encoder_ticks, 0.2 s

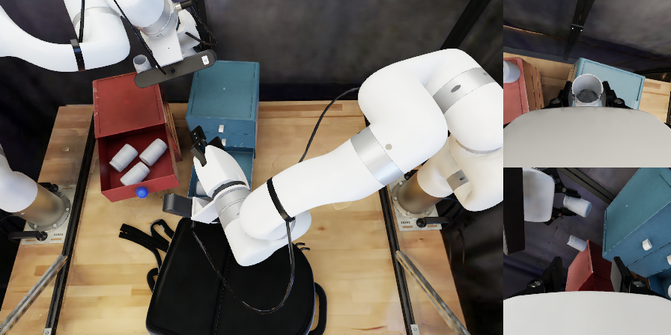R joints 17 19 5 71 -86 86 7, 63 42 293, 93 35 -13, 7 -51 -85, 58. L joints 32 -5 -6 71 21 57 97, 295 85 331, 43 -17 -89, 13 -96 24, 40. Camera -328 -54 946, 43 -1 -90, -4 -100 -1
2241,2263,2109,2859,1070,3029,2127,58,2407,1991,1984,2852,2284,2692,3150,40

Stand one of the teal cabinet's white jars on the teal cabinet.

2241,2264,2109,2859,1070,3029,2127,58,2392,2068,1943,2888,2503,2724,3076,0
